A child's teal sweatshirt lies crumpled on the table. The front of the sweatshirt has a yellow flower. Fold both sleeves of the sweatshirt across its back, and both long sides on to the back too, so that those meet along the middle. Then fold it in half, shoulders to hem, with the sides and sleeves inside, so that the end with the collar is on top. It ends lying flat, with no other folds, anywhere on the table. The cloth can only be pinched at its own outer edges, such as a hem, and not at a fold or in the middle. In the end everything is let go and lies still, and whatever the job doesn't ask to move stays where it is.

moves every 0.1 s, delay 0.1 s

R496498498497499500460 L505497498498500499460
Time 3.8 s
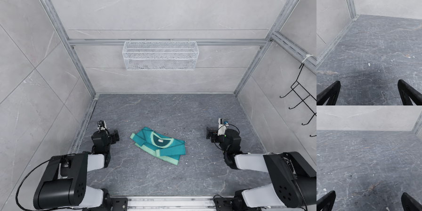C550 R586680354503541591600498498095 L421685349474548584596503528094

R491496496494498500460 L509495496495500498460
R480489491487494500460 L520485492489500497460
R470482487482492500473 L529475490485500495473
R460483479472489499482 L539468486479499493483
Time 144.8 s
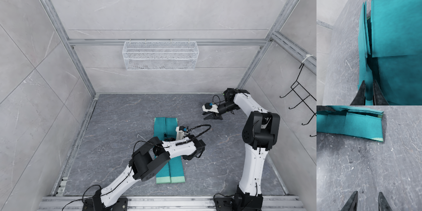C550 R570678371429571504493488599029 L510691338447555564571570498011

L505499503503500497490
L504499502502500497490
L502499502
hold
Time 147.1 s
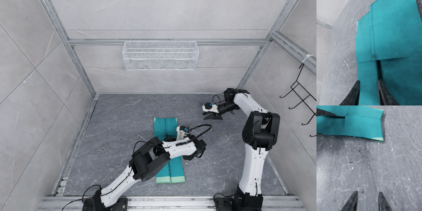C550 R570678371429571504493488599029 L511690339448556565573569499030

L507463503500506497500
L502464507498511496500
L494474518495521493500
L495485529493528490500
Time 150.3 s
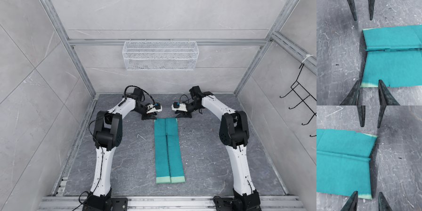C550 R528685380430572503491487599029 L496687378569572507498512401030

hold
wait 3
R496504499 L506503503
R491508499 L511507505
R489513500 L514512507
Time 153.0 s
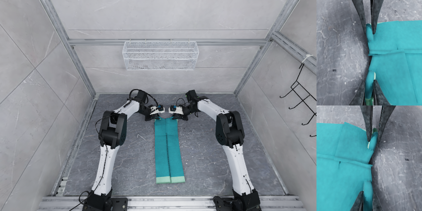C550 R524694381430571504492487599012 L500695382569572509499513401014

R501501497499500499495 L500501499499500500495
R501501497499500499495 L500501499500500500508
R501500498499500499508
hold
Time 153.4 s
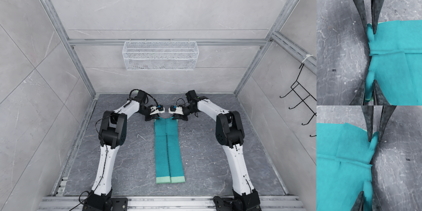C550 R524695381430571503492488599012 L500695382569572509499513401013

hold
hold
hold
hold
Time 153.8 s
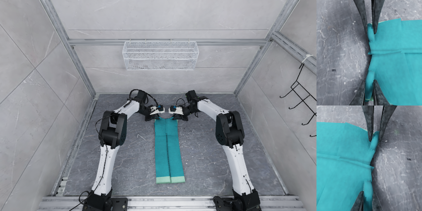C550 R524695380430571503492488599012 L500695382569572509499513401013

hold
hold
hold
hold
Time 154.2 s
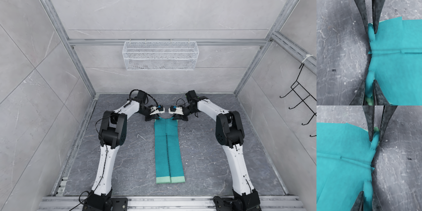C550 R524695380430571503492488599012 L500695382569572509499514401013

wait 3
R499498501
R499498501
hold
hold
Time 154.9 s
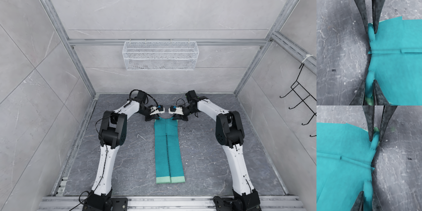C550 R524695380430572503492488599012 L500696382569571509499514401013

hold
hold
hold
hold
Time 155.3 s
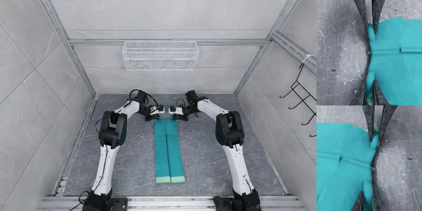C550 R524695380430572503492488599012 L500696382569571509499513401013

hold
hold
hold
hold
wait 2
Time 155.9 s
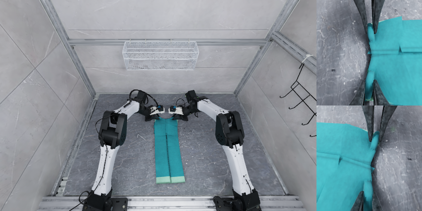C550 R524695380430572503492488599012 L500696381569572509499513401013

hold
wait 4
R501492500502500501490 L500491500502500500490
R501485499504500501490 L500484499504500500490
R501466497510500501490 L500465498510500501490
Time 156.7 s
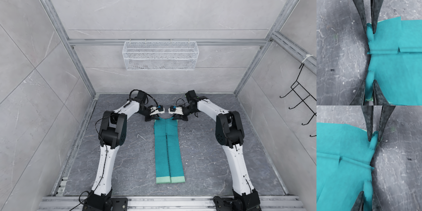C550 R524695380430572503492488599012 L500696381569572508499512401013

R501448496515500501490 L500445500516500501490
R500430499522500502490 L502425503523501499490
R499420502526500503490 L503411508529501498490
R500422502526500503490 L503408509531501497490
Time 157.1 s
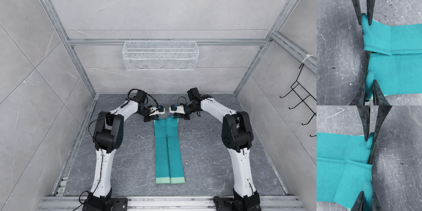C550 R524681376431572509491479597012 L499686375566574512498518402013

R500427503526500502490 L504411509531501498490
R501431504524500502490 L504414510530501498490
R501432504523500501490 L503415511529501498490
R501430505523500501490 L502414511528501498490
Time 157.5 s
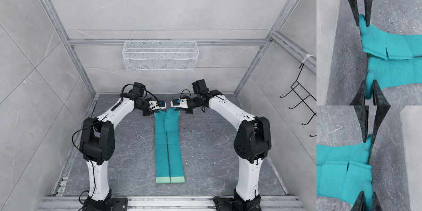C550 R524658374430567524492459591012 L500663374566570527497539408013

R501426506523500501490 L501411511527501498490
R501431500525500502490 L502416505529501498490
R502438492527500502490 L502421497532501498490
R503463476531500502490 L502445479536501498490
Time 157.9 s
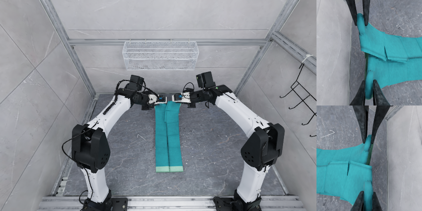C550 R524641373430562535491444582012 L500646373566565538496554416013

R502484467536500502490 L503467469540501498490
R501499462538500503490 L504483463542501497490
R499496466541500505490 L506480468545500496490
R499489469541501506490 L507473471544499494490
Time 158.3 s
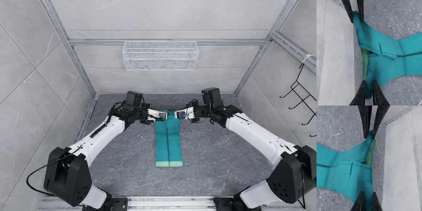C550 R526644354430556545488429569012 L499649353565559548490569429012

R499485468539502507490 L507467472542498493490
R499487468533503507490 L507469472537498491490
R500493468528503507490 L506476472532497491490
R501502469522504507490 L505486472525497491490
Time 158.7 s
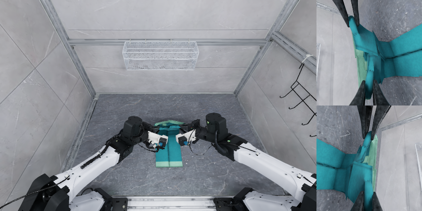C550 R526651336428544554486415550012 L500656335566547559487584447012

R502510470518504506490 L505492473521496491490
R502516472513505507490 L505497476517496490490
R502519475510505508490 L505502478513495489490
R501523478505506508490 L505506482508494488490
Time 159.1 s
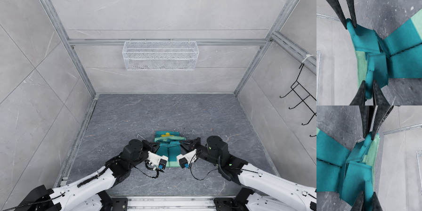C550 R526664320428541556483412544012 L500669319566544560483588455012

R500524480502506509490 L507507485504494486490
R499525484497506510490 L508509489499493485490
R499527487492507510490 L509512491494493485490
R498516494493507510490 L511502498495494485490
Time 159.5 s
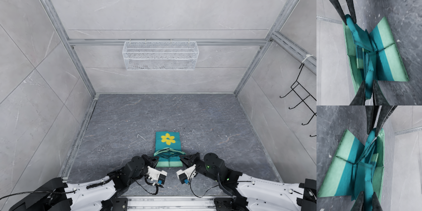C550 R527681308430548553481416550012 L499685308564550558481584449012

R496504499495506511490 L514492504497494484490
R495491505499505512490 L516478510501495484490
R495486508502504511490 L515474511504497485490
R495484507504503510490 L514472511505498486490
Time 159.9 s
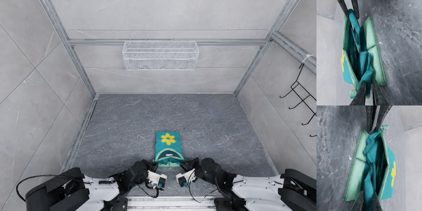C550 R528689305431552550484421559012 L498692305563554556485579440012

R496485507504503508490 L513473511506498488490
R497487507504502507490 L513474511506498489490
R497487506504502507490 L513475511506498489490
R497488506504502506490 L513476510506499490490
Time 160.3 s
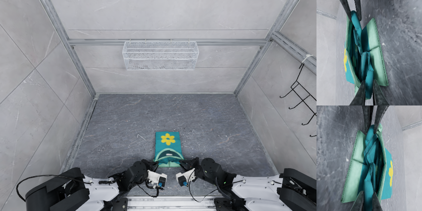C550 R527688306430550551487421560012 L499691305564552556489579440012

R497489505504501505490 L511479509505499491490
R497489505504501504490 L510481508505500493490
R498492504503501503490 L508485506504500495490
R499496502 L505490504502500497490
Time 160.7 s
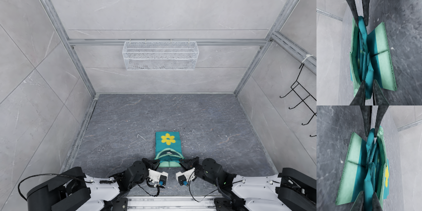C550 R527686307429546553491419557012 L501687307567546559494582442012

L502495502
hold
hold
hold
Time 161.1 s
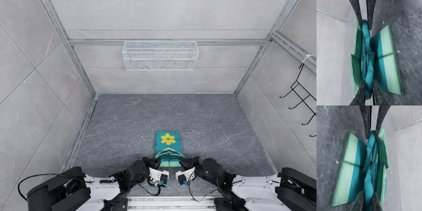C550 R527684308429544555492418556012 L502685308567544559496582444012

hold
hold
L499502500
L499503499
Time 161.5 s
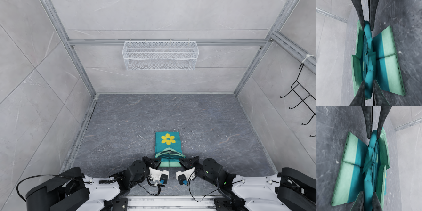C550 R527685308429544555492418556012 L502684308568543560496583444012

L500503499
L500502499
L499502500
L499502500
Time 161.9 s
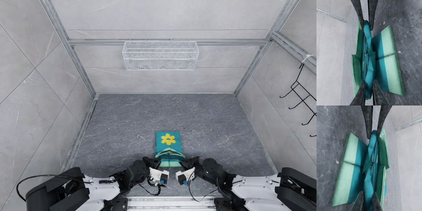C550 R527685308429544555492418556012 L502685308567544559496583444012

hold
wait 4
R500501499499499500519 L499501500500500500519
R500501499499499500519 L499501500500500500519
R500501499499499500516 L500501499500500500516
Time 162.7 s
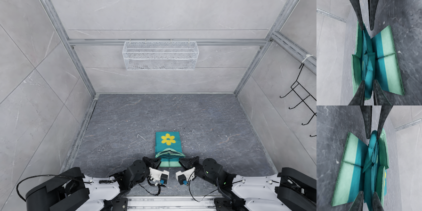C550 R527685307429544554492418556021 L502685308567544559496583444022

hold
hold
hold
hold
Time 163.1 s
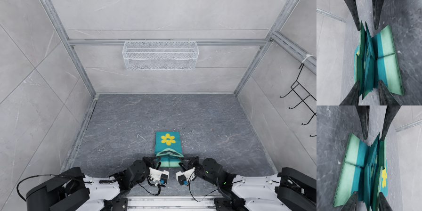C550 R526685307428545553492418557030 L502685308567544559495582444030

R500499500
R500498500 L499499499
R501494497 L498495496
R503489494 L496491493
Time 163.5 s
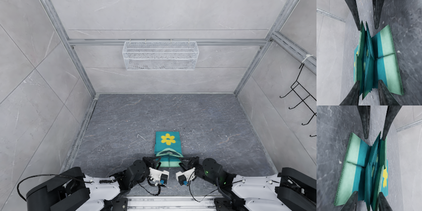C550 R527685307428545553491419557030 L502685308567544559495582444030

R508479491 L491482490
R513476489 L485479487
R524474491498501497500 L472478489497499505500
R533476494496501494500 L463481492495499507500
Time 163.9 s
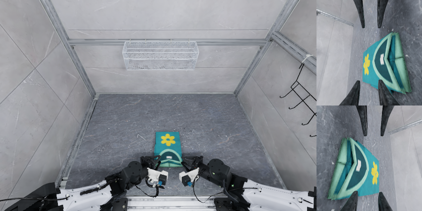C550 R529675305426539555496416554030 L501674306571536561501585448030

R541481499495500493500 L456487497494500509500
R544488498494498492500 L453496498493502511500
R534501493493495491500 L464507493491505512500
R520503487493492493500 L477512487491508511500
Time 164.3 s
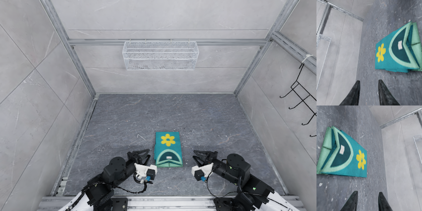C550 R544664309431537562501415552030 L486662309566533568507587451030

R504502485495490495500 L493511483492510508500
R498498488498491498500 L500506485495509505500
R496494492500494499500 L502502489497507503500
R497492496502496500500 L502498493499505501500
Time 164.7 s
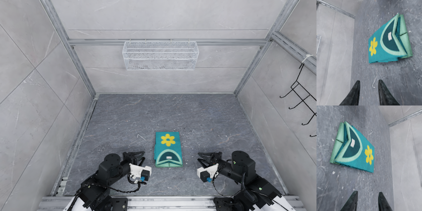C550 R547667306430545555494419558030 L482666307566542562499583445030

R497490498503497500500 L501495496500503500500
R497489499503498501500 L501494497
R498490500503498501500 L501495497
R499494500 L500497498
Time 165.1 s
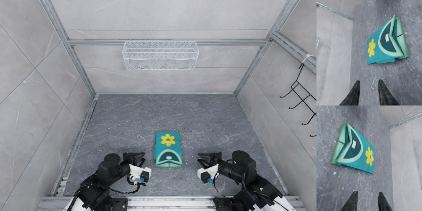C550 R547666305429544554493418557030 L482666306568543560497583444030

R499497500
hold
hold
hold
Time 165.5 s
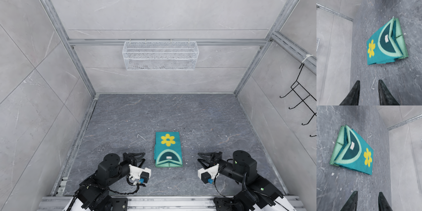C550 R546665305428543554493417556030 L482665305568543559496583444030

hold
hold
hold
hold
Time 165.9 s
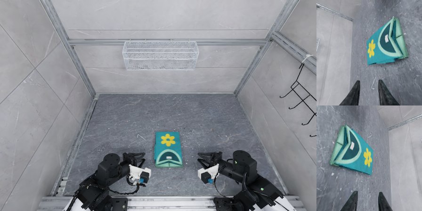C550 R546665305428543554493417556030 L482665305568543559496583444030

hold
hold
hold
hold
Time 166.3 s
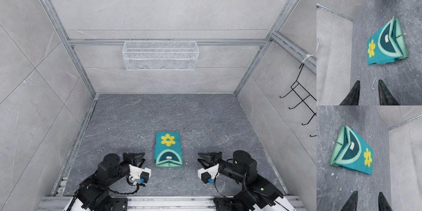C550 R546665305428543554493417556030 L482665305568543559496583444030

hold
hold
hold
hold
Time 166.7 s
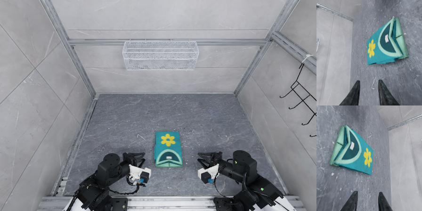C550 R546665305428543554493417556030 L482665305568543559496583444030

done
